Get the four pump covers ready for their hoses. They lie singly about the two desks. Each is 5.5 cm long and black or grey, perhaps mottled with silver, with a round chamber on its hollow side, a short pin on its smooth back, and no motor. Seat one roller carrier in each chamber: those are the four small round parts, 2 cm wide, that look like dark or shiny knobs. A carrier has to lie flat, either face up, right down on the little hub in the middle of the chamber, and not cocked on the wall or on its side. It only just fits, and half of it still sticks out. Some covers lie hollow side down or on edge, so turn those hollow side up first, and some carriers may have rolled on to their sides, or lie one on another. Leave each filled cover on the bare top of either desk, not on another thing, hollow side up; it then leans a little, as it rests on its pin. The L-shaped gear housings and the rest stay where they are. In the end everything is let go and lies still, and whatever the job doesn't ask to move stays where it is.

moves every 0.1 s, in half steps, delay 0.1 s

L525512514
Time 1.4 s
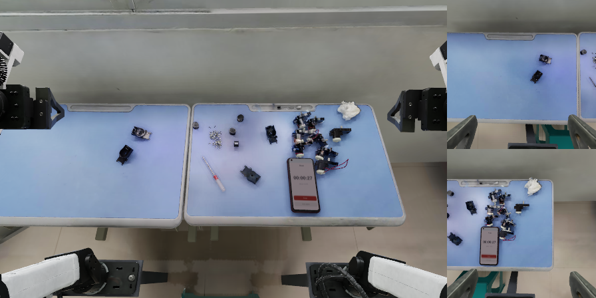C563 R587604314502589546600500497094 L410602316498588548600500503094

L548522527502498500500
L556526532
L555526538504490500500
L553524542508486503500
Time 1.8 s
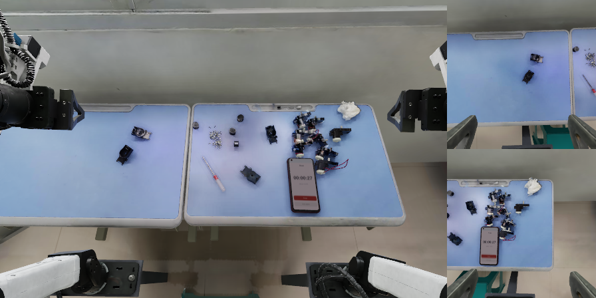C563 R587604314502589546600500497094 L419606318501588547600499499094

L559528544506486502500
L561532544506484500500
L559532546508484501500
L561532544508484501500
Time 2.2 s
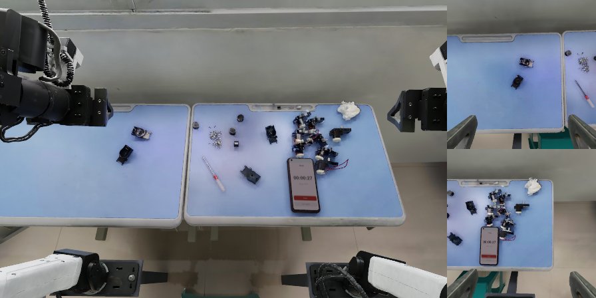C563 R587604314502589546600500497094 L431612322501588547600499500094

L563532543508484503491
L565532543510484503491
L563534541510484503494
L563534541510484501493
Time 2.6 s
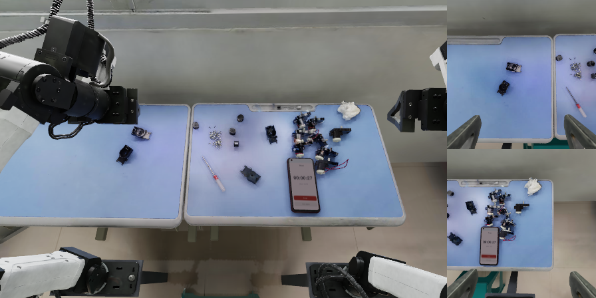C563 R587604314502589546600500497094 L443618327499588547600500502086

L565534541510484501493
L565534539508486501500
L565536539508486501493
L565534539508486501494
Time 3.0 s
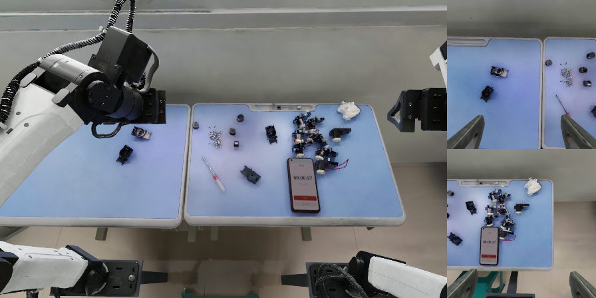C563 R587604314502589546600500497094 L455624331498588548600500505078

L565528539510486501500
L569524541512488501493
L573516543514488499493
L571512543516488499500
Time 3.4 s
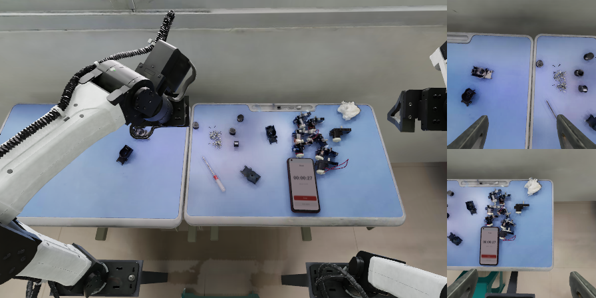C563 R587604314502589546600500497094 L468634335495588546600501508068

L573516543514488499493
L573518543514488499493
L569520541514488499500
L569522539512488499493
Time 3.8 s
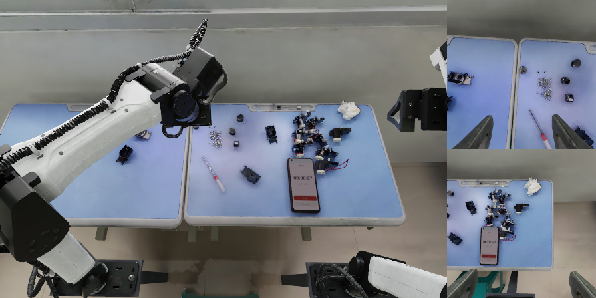C563 R587604314502589546600500497094 L480640340494587548599501510061

L571522539512490499494
L569520539512490501500
L568530535512490501493
L566536533510490501493
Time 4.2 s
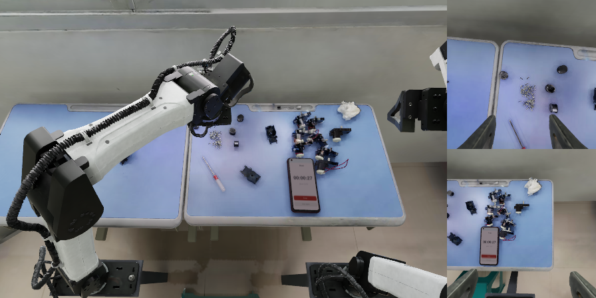C563 R587604314502589546600500497094 L490645344494587550599500512054

L560540532510490503500
L552550532510490503500
L544558529510490503500
L538562527510490501500
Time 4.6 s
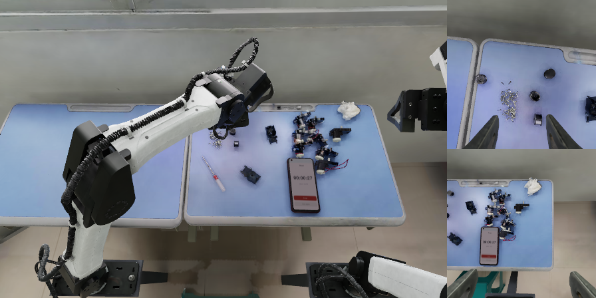C563 R587604314502589546600500497094 L499654347492586550599500515049

L528564524510492501500
L521560522512492501500
L515552517512494501500
L507554511510494503500
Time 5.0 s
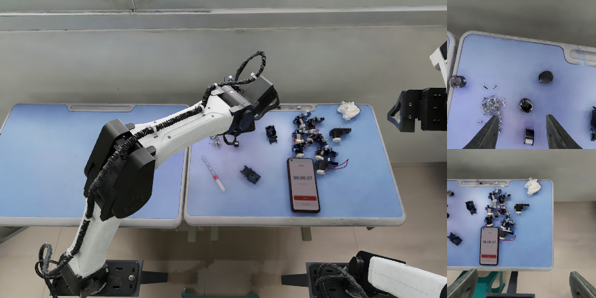C563 R587604314502589546600500497094 L504664350492585551599499517049

L502550504506496504500
L500546502506496506500
L498540502506496506500
L496536500506496506500
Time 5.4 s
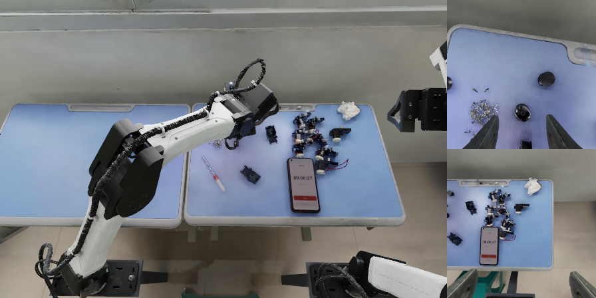C563 R587604314502589546600500497094 L505669350492585553598498518049

L494538498504496506500
L492538497503498508500
L494536500503498508500
L492536497503498508500
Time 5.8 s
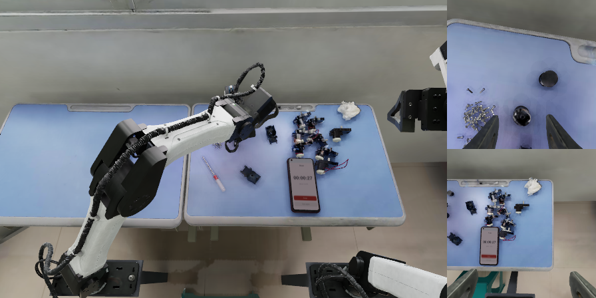C563 R587604314502589546600500497094 L505672350493584553598497518049

L494530498501498508500
L492526497501498508500
L494520500503498508500
L494518498503498508500
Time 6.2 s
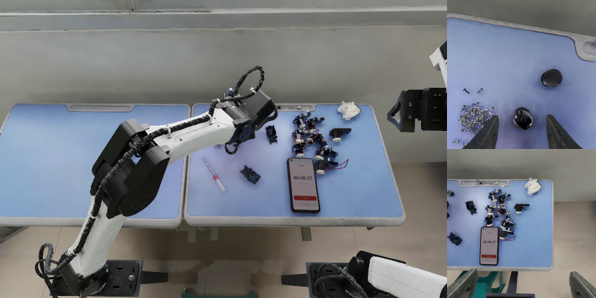C563 R587604314502589546600500497094 L505674350493584553598497518049

L494518498501498508500
L492518497501498508500
L492518497501498508500
L494510498
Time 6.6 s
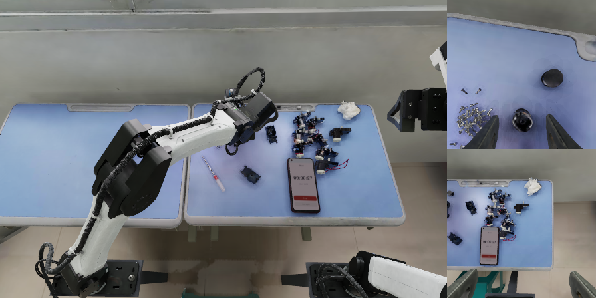C563 R587604314502589546600500497094 L505675350491584554598499519049

L496504500
hold
hold
hold
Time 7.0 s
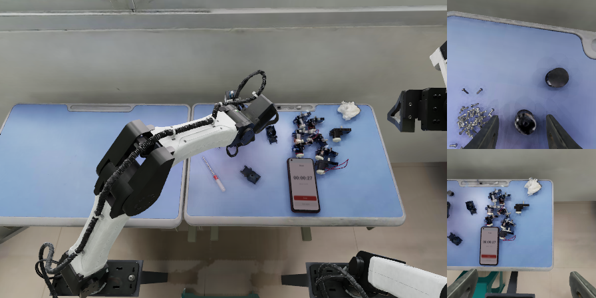C563 R587604314502589546600500497094 L504676350489583554598500519049

L498500500498500500465
L500500500498500500465
L500500500498500500482
L500500500500500500495
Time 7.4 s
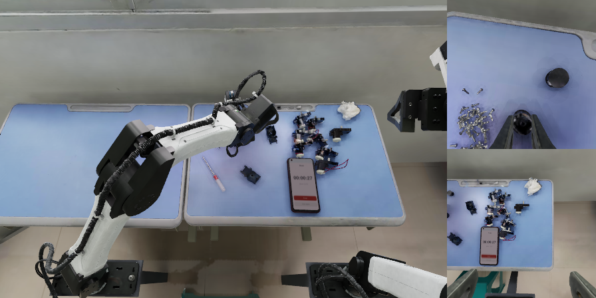C563 R587604314502589546600500497094 L504676350489583554598500519019

L500500500500500500495
L500500500498500500495
L494472498500500498489
L488444495502500496490
L458418493507500492490
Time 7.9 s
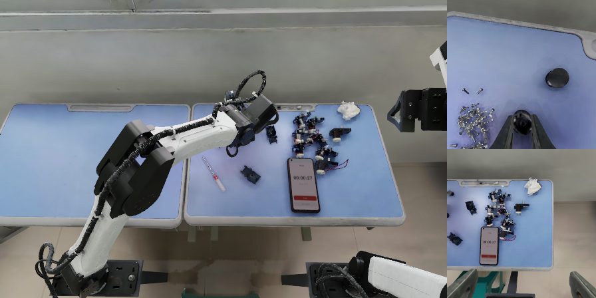C563 R587604314502589546600500497094 L504676350489583554598500519018

L428394491511500489490
L414386494517502485490
L419386512524502480490
L440408520525504480490
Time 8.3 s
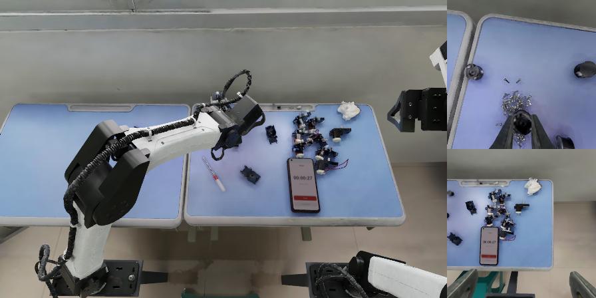C563 R587604314502589546600500497094 L492670345487583554598501521018

L445432514523506482490
L443442508521508483490
L441442506521508483490
L439434508523508482490
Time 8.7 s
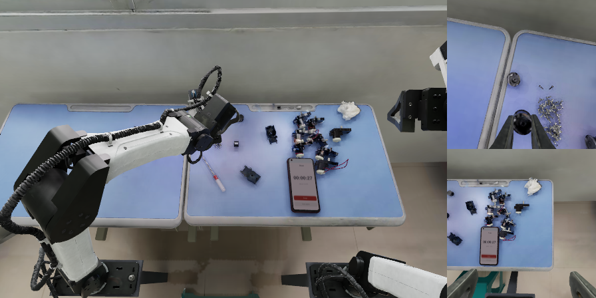C563 R587604314502589546600500497094 L479666344489580559598498522018

L441434508525508480490
L441438506523510482490
L440440504523510482490
L440442504523510482490
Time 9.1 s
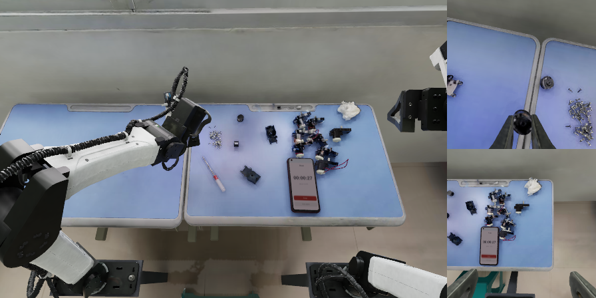C563 R587604314502589546600500497094 L465663342490577563597494522018

L442444502525512484490
L442444502525512484490
L440444500527512484490
L442444500527512484490
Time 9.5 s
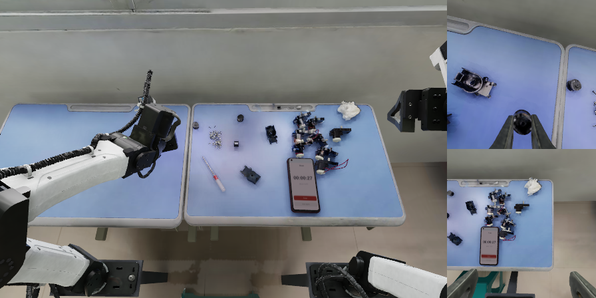C563 R587604314502589546600500497094 L450662339493574567597489523018

L440446500527514486490
L442448500527516488490
L442450498527516488490
L444458494529516490490
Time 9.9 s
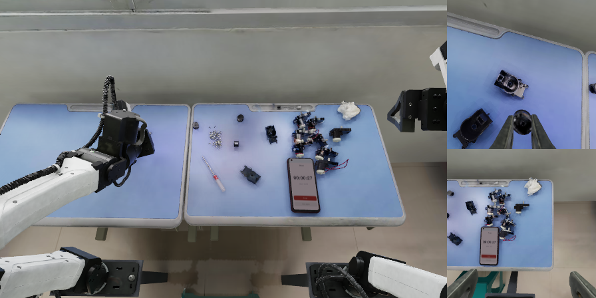C563 R587604314502589546600500497094 L437661336494572569596486524018

L452464493529518490490
L464468495527518492490
L482472499525518492490
L498472504525518494490
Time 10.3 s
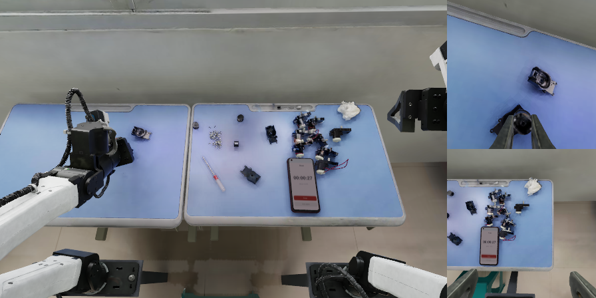C563 R587604314502589546600500497094 L426663331495570571596483524018

L504474504524518496490
L507472511522516496490
L509468515520512495490
L513468519518512495490
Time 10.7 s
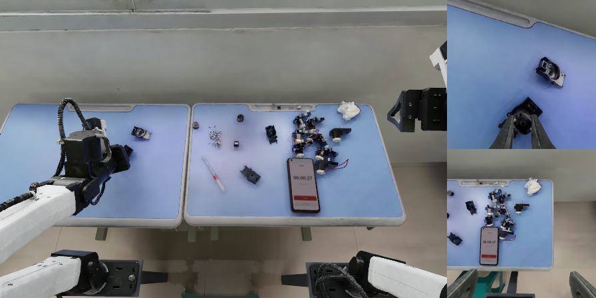C563 R587604314502589546600500497094 L424666329497570572596482521018

L511474515516510497490
L511482513514510497490
L509488509510510497490
L509486511510510497490
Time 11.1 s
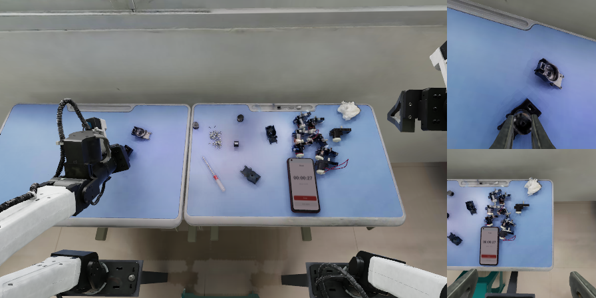C563 R587604314502589546600500497094 L424666329498569572596481521018

L509482513512510497490
L509478513514510497490
L509478513514510497490
L509476513514510497490
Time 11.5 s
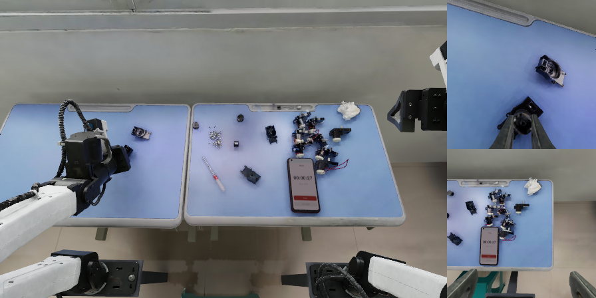C563 R587604314502589546600500497094 L424668328498570571596482520018

L509474515514508497490
L507476513512508497490
L507480511510506499490
L504484506508504499490
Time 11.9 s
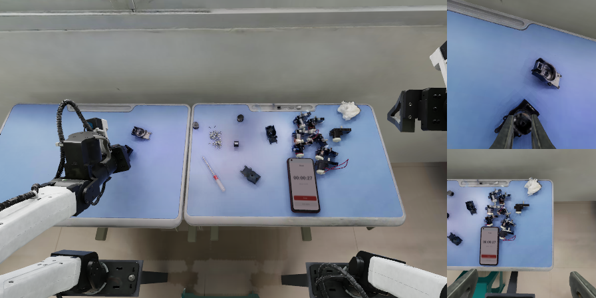C563 R587604314502589546600500497094 L425666330501568574597480517018

L504488504
L500490502
L500494500
L498498500
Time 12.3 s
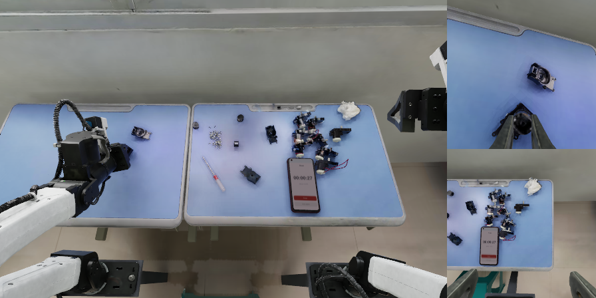C563 R587604314502589546600500497094 L426664330503565576597479515018

hold
L498504498
L498504498
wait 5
L498510496494498500490
L494518494492498499490
L495524492490496501490
L495528490488496501490
L497530490488498501490
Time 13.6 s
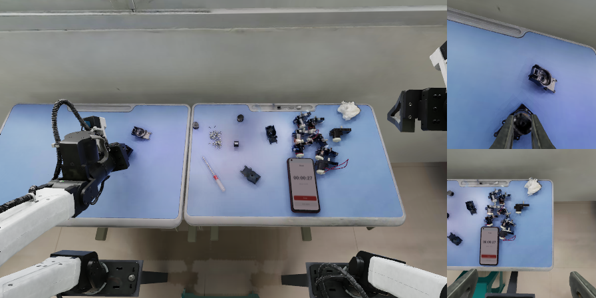C563 R587604314502589546600500497094 L425665330502565576597479515018

L499530490488498499490
L499530490488498499490
L497530490488498501490
L497530490488498501490
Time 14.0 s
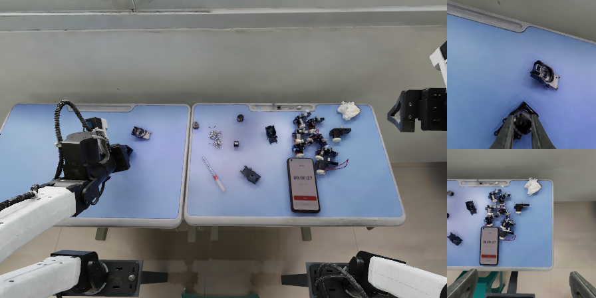C563 R587604314502589546600500497094 L425666330502567574597480516018

L497530490488498501490
L497528490488498501490
L497526492490498501490
L497522492490498501490
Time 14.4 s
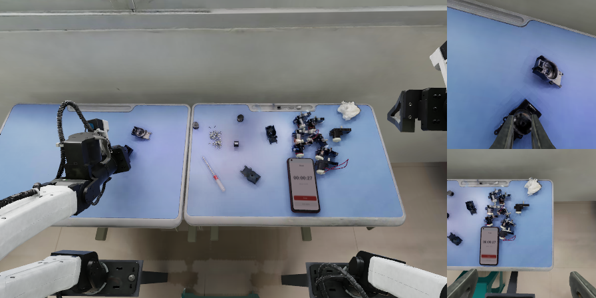C563 R587604314502589546600500497094 L425668329502569573597480516018

L496520494492498501490
L496516494492498501490
L496516494492498499490
L496516494494498500490
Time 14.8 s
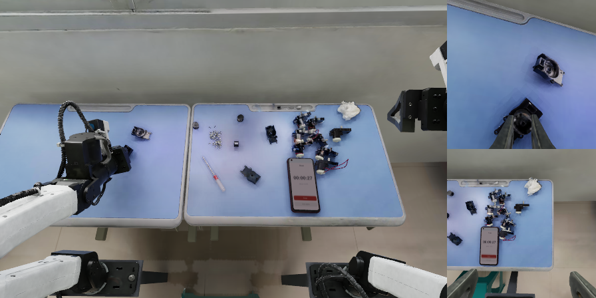C563 R587604314502589546600500497094 L425669329502569572597480516018

L498514494494498500490
L500510496
L500506496
L500506496
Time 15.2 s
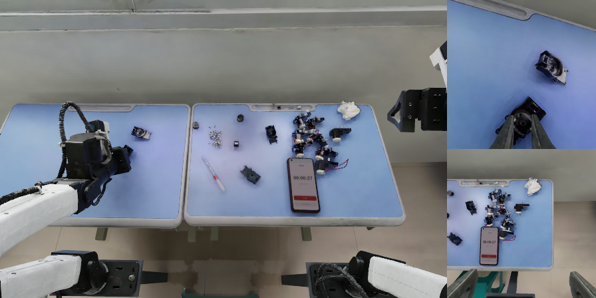C563 R587604314502589546600500497094 L424670329502570571597480517018

L502506496
L502506496
L502506496
L502504496
L502504498
L500504498
L500504498
L500504496
L500504498498500500514
L500504498498500500511
L500504496498500502509
L500504496
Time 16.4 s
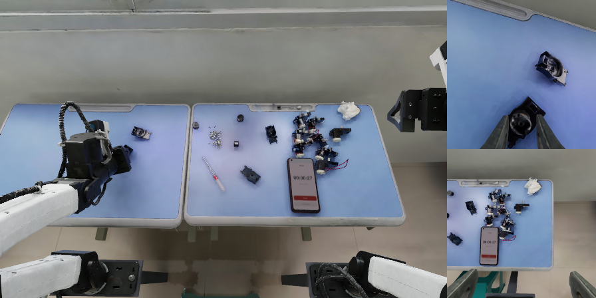C563 R587604314502589546600500497094 L424670329502570571596480518029

L500504496
L498504496
L498496494500500500508
L496488494504500500508
L496474496510498501500
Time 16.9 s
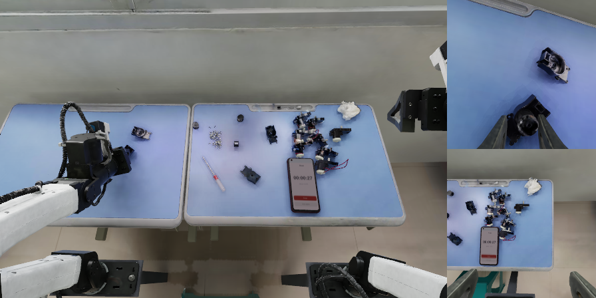C563 R587604314502589546600500497094 L424671328502572570596481518034

L496460498516500499500
L493442489516494501500
L491420489516486503500
L515416513512478505500
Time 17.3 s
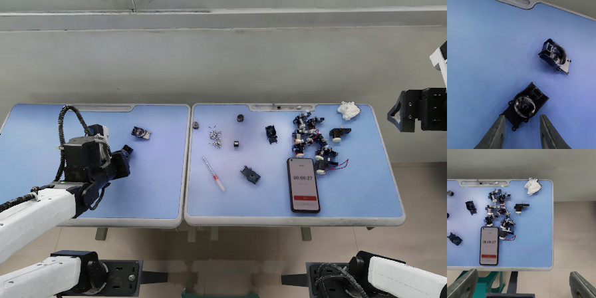C563 R587604314502589546600500497094 L424670325501573568596481519036

L539426537506470506500
L546434553506470506500
L542446557508464507500
L540458555506460506500
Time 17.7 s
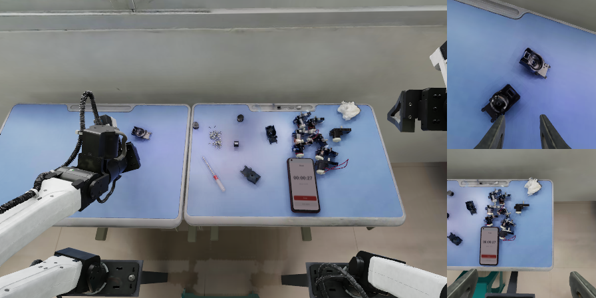C563 R587604314502589546600500497094 L432663327494576565595485526036

L550460558506460504500
L558458560508460503500
L560458558510458503500
L556464552508460503500
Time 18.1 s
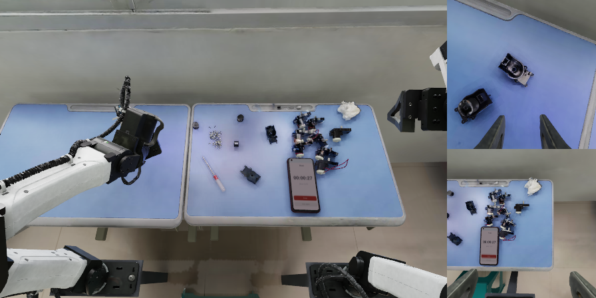C563 R587604314502589546600500497094 L442663334482579559591491540036

L559468548506460502500
L559470544504460502500
L557472540504462502500
L557478538502462502500
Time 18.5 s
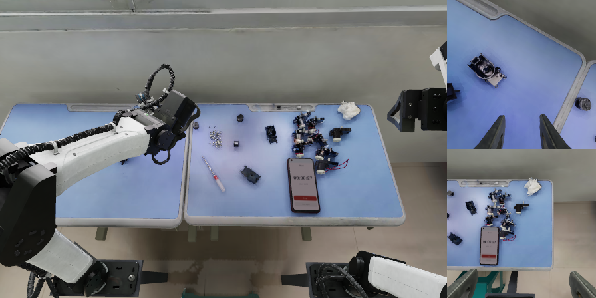C563 R587604314502589546600500497094 L456662343471581552583494556036

L558482536500464502500
L558484536498466504500
L552500534498468504500
L540510529498470504500
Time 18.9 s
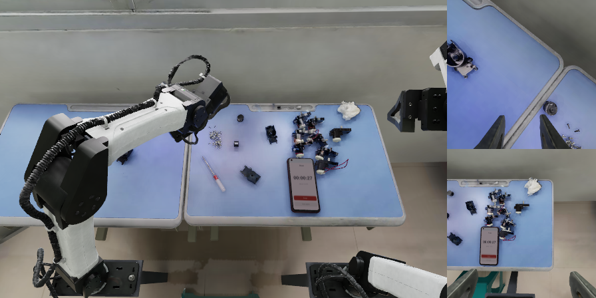C563 R587604314502589546600500497094 L467662349465583544574495567036

L527518522498474506500
L521516518498478506500
L511502511500486504500
L509500511502492502500
